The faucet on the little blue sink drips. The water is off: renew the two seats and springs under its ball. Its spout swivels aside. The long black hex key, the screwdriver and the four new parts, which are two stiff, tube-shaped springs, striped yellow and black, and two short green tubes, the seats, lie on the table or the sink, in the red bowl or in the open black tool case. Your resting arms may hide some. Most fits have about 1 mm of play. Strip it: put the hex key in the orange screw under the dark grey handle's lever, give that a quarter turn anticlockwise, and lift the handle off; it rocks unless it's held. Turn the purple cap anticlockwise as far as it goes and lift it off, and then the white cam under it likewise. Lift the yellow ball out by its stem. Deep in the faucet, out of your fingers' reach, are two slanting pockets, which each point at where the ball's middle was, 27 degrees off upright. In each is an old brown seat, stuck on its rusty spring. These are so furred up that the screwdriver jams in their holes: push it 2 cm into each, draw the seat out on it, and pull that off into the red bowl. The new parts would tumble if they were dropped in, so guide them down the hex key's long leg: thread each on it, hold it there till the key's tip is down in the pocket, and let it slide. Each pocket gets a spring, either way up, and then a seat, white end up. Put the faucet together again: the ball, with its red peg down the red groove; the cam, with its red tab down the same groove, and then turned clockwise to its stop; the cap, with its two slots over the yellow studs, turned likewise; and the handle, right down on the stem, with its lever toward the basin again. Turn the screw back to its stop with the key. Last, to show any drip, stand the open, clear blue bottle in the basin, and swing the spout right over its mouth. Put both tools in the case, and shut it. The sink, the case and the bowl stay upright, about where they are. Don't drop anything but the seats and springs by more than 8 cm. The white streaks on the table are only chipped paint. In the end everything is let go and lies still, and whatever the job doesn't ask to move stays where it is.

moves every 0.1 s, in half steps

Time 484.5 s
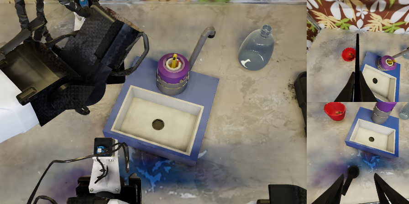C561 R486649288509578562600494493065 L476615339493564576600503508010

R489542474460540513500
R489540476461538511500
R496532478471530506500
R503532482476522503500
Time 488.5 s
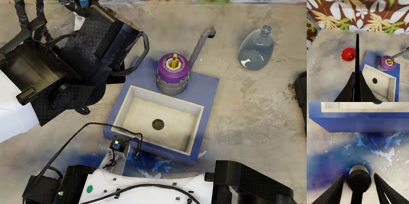C561 R483670289513593535594499466065 L476615339493564576600502507010

R499514504
R499512502
R499510502
R499510502
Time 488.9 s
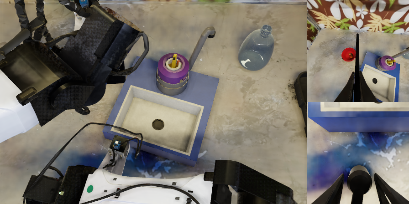C561 R483670289513593535594500467065 L476615339493564576600502507010

R499510502
R501508502
R501506502
hold
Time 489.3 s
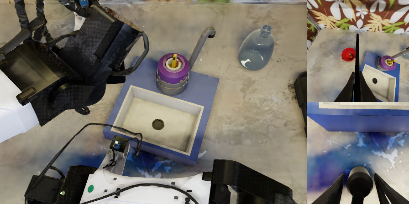C561 R483671289513593535595499468065 L476615339493564576600502507010

hold
hold
hold
hold
R501500498501500502460
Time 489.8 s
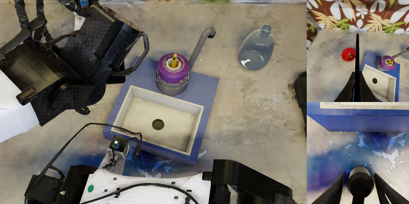C561 R483671289512593535595500468056 L476615339493564576600502507010

R502500499501500502460
R500498500501500502460
R500498500501500502460
R499498498500500500460
